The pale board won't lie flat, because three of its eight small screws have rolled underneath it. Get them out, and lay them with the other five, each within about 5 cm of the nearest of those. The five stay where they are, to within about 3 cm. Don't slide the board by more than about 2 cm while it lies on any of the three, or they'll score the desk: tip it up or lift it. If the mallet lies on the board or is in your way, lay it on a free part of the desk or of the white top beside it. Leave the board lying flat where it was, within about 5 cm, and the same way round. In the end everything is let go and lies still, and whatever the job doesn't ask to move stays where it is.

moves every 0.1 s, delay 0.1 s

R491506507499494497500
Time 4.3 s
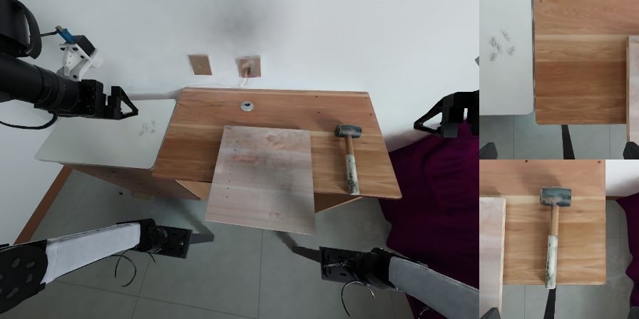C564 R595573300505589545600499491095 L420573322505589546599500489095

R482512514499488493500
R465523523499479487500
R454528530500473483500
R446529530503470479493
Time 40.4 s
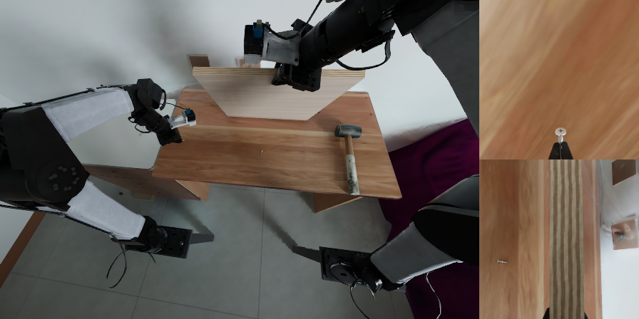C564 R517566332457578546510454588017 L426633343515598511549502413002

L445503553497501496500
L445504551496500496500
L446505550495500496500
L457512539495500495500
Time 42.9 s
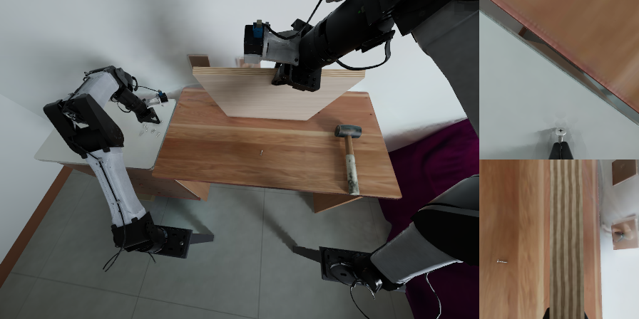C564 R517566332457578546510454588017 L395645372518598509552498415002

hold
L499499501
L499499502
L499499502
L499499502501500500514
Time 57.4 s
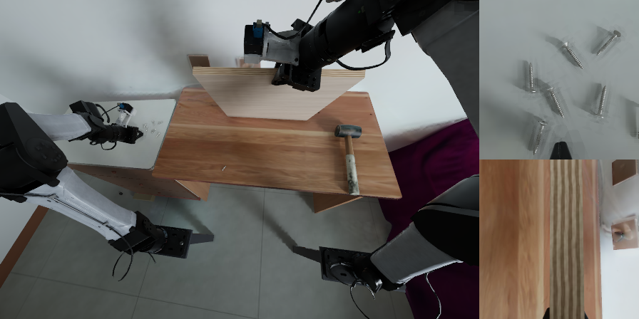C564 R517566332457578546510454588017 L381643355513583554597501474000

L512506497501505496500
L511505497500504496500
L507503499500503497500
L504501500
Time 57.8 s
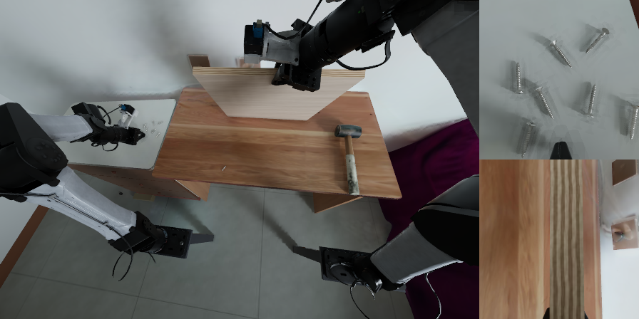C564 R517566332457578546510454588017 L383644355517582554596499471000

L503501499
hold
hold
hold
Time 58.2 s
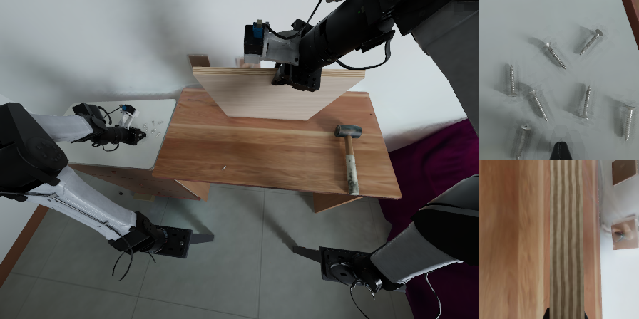C564 R517566332457578546510454588017 L384644355519582555595498470000

L501485499500500500514
L501470499499500500506
L519463490498501501500
L534456485498503504500
L555463474496504506516
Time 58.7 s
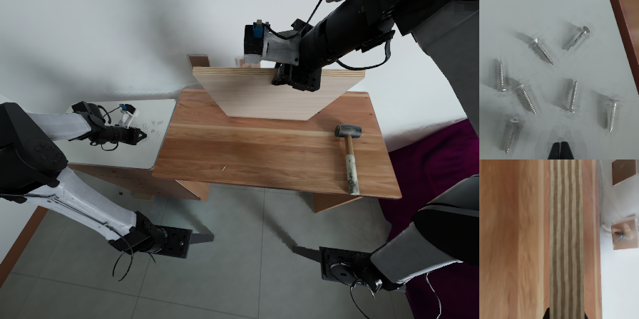C564 R517566332457578546510454588017 L389639352521583552594496467002

L566479465493504506516
L570494457489502506517
L567498457488501507508
L563496459490500508510
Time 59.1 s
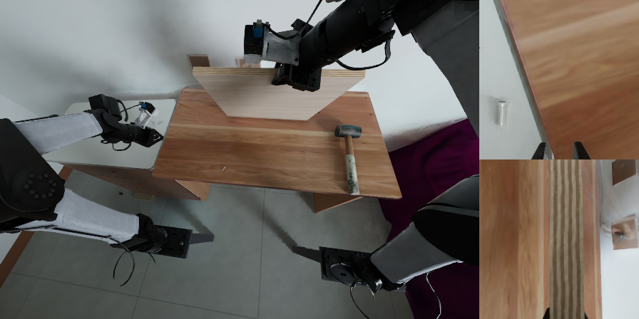C564 R517566332457578546510454588017 L416635341524588541589497455025

L561494461491499509506
L561495461491497509506
L560496461491497509500
L559497461491496508500
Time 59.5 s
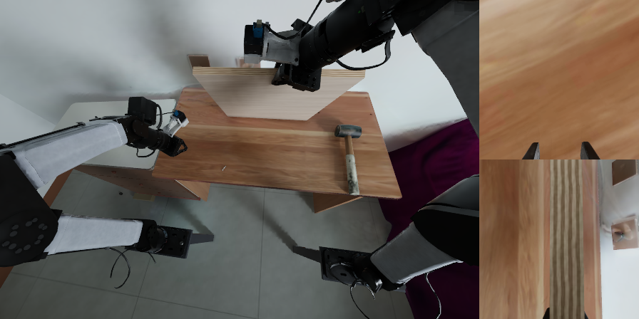C564 R517566332457578546510454588017 L442635328521593530584498445033

L558496461491495508500
L557496463492494508500
L557493468493494508500
L546492479496493507500
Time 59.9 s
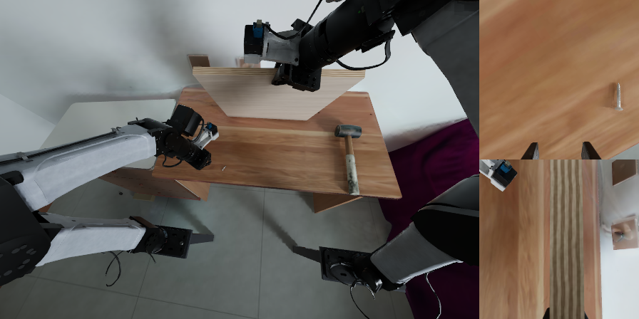C564 R517566332457578546510454588017 L466635313517597517579497439033

L534494487497492507500
L513494496499491505500
L500494504501491504500
L493493507503492503500
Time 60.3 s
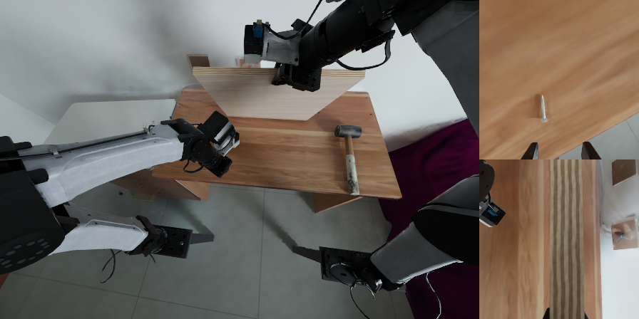C564 R517566332457578546510454588017 L476636308514598512580496440033

L494492509503493503500
L495492509504494503500
L495492509504495502500
L496494508503496502500
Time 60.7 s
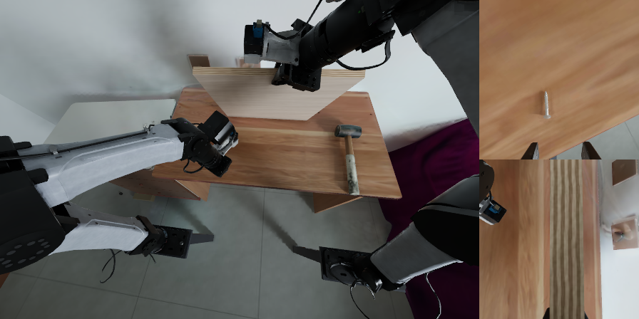C564 R517566332457578546510454588017 L475635309511598513582498442033

L498495505502498501500
L499496504
L499498502
hold
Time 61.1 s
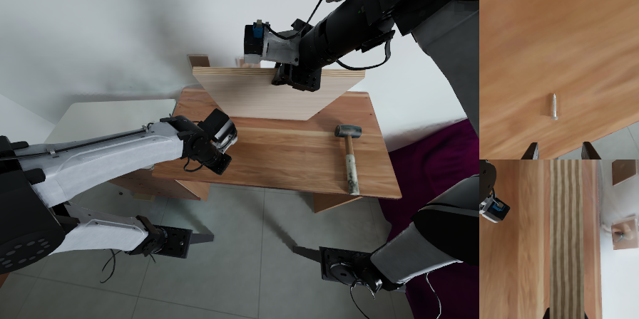C564 R517566332457578546510454588017 L474634310510598516583500444033

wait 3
L501509503
L502518506
L502526507500500500500
L502534506
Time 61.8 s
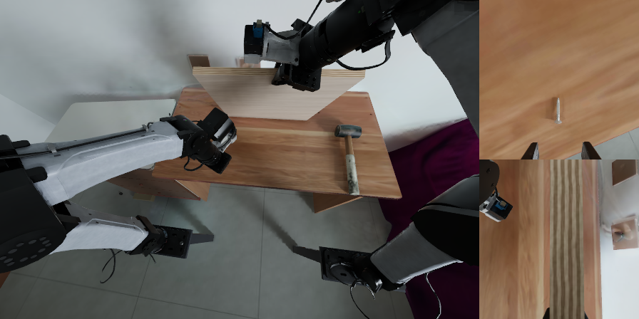C564 R517566332457578546510454588017 L475636312511598517583500445033

L501531502
L502525502
L502519501
L501518500
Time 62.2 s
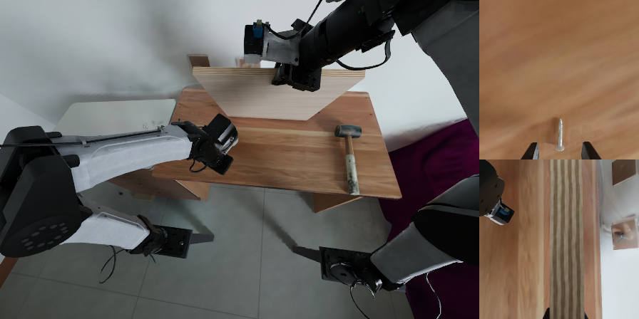C564 R517566332457578546510454588017 L475642313510598517584500445033

L499516498
L498514497
L498511497
L497511496
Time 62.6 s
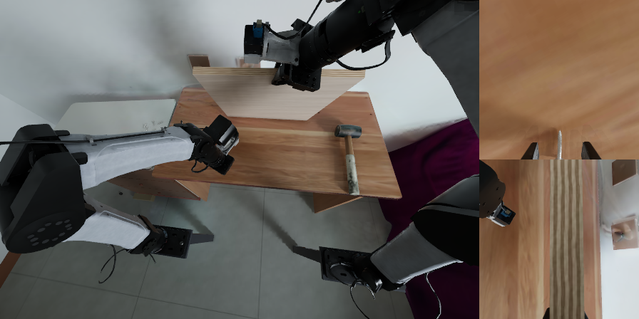C564 R517566332457578546510454588017 L476644314511598517584500445033

L497509496
L498505497
L500503498
L499503498
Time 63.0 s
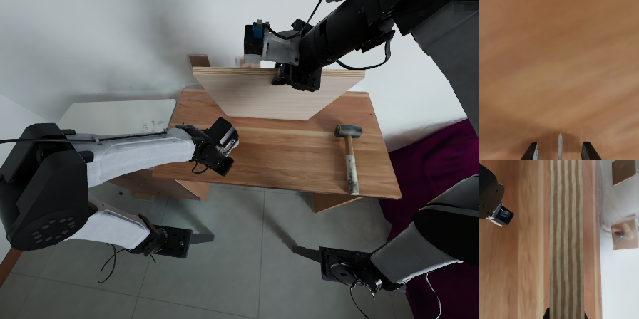C564 R517566332457578546510454588017 L475645313510598516583500445033

L499503499
L499503499
L500503499
L500503499
L499503498
L499503499
L500503499
L499503498
L500501499
L501500500
L501500500499500500495
L501500500499500500495
L501500500499500500495
L501500499499500500495
L502500499499500500495
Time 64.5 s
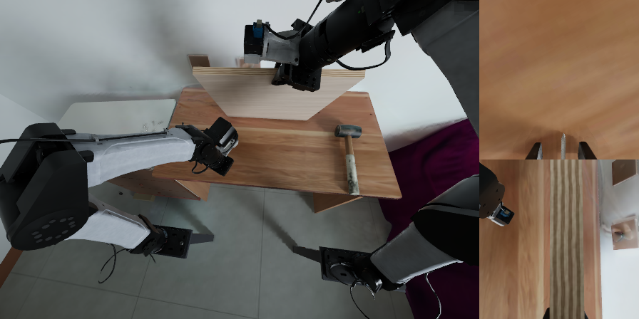C564 R517566332457578546510454588017 L475645314509598517584501445026

L502500499499501500495
L502500498499501500495
L502500499499500499495
L502500498499500499495
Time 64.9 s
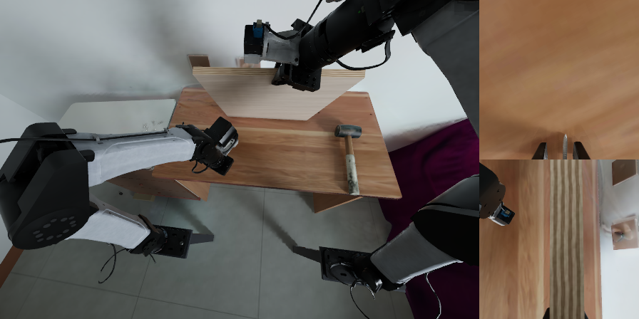C564 R517566332457578546510454588017 L475645314509598517584502445019

L501500499499500499495
L501500499499500499495
L501500499500500500495
L501500499500500500495
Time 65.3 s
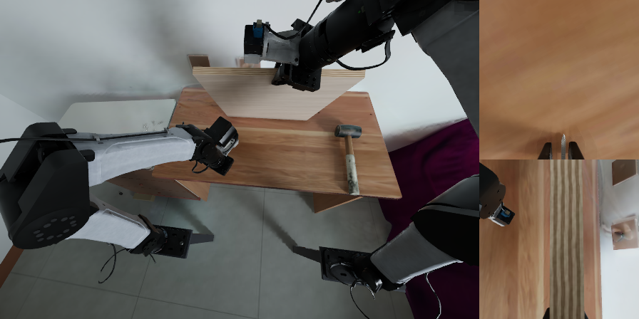C564 R517566332457578546510454588017 L475645314510598516584501445012

L500500499500500500495
L499500500500500500495
L500500500500500500495
hold
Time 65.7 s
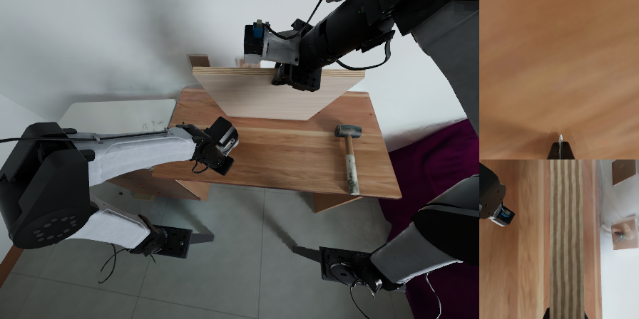C564 R517566332457578546510454588017 L475645314510598516584501445002

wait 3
L498489498
L497478497
L497468496
L497459498
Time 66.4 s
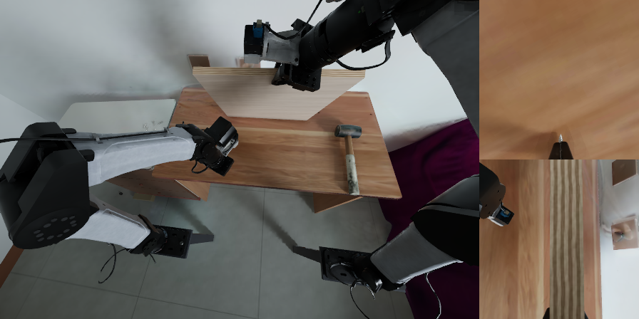C564 R517566332457578546510454588017 L474644312508599513584500445002

L499464501504500498500
L499475502503500499500
L498486501
L499489501
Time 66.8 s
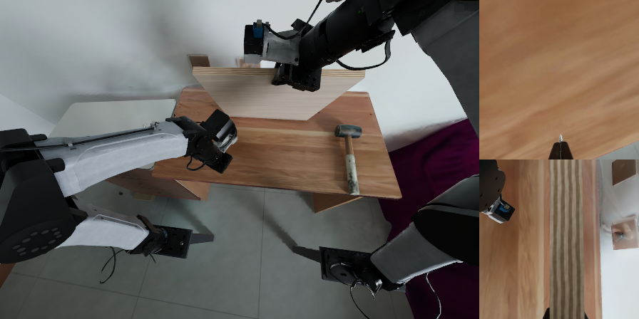C564 R517566332457578546510454588017 L474637312509599514583500445002

L500489504503500499500
L501489505504500499500
L502489505504500499500
L502491504504500499500
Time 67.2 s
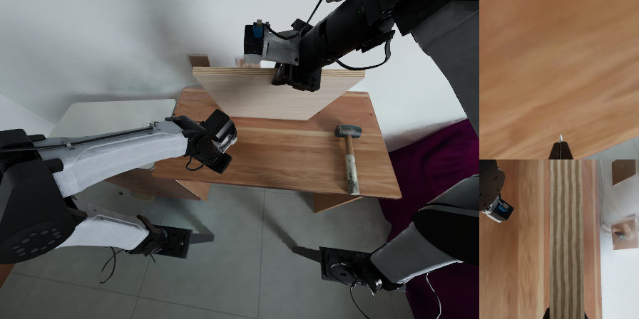C564 R517566332457578546510454588017 L474636312510599514583500445002

L501494503
L500498502
hold
hold
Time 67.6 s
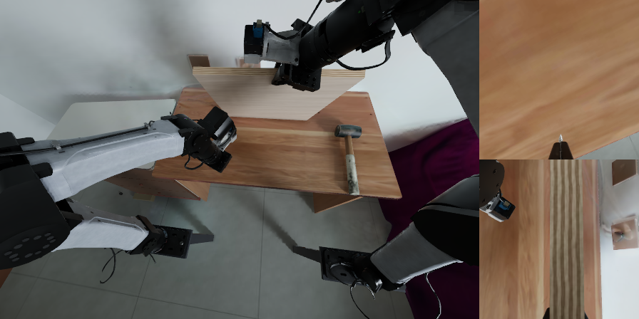C564 R517566332457578546510454588017 L474635312511598516584500445002

hold
hold
hold
L485501506
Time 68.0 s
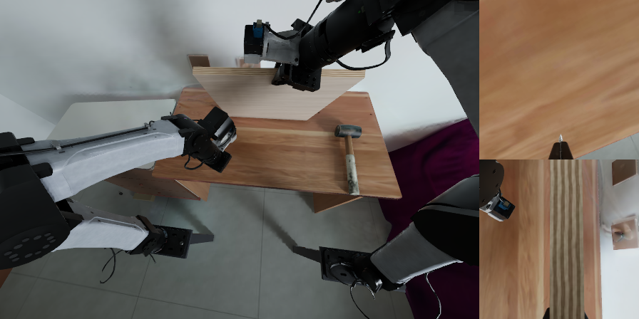C564 R517566332457578546510454588017 L474635312510598516584501445002

L471501513
L448501523
L430503529
L423505529498503500500
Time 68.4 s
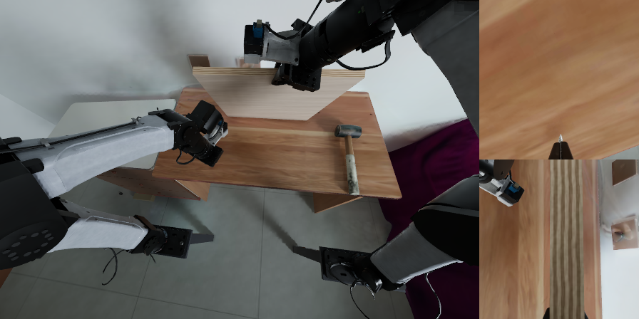C564 R517566332457578546510454588017 L460633320509598518586502449002

L424505528497506500500
L427505527497509499500
L430505530497510498500
L431506533498510498500
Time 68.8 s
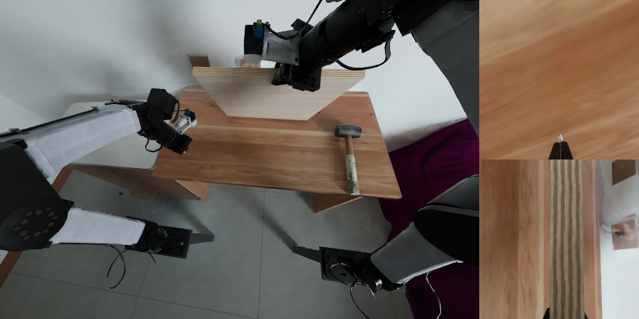C564 R517566332457578546510454588017 L430633333507598518588503452002

L431506532498510497500
L431506532498510497500
L431506531497509497500
L432507530497509496500
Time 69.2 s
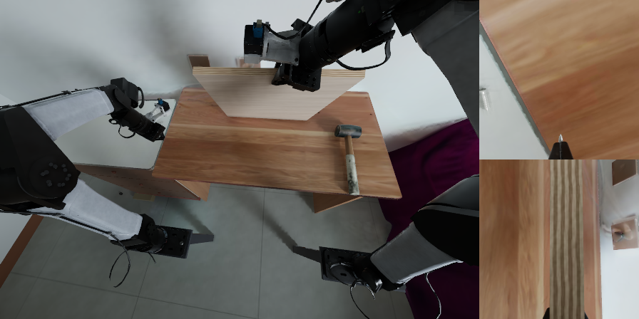C564 R517566332457578546510454588017 L407632345506598519587504451002

L434508528497508496500
L448517521496507495500
L461525514496507495500
L485534503495506494500
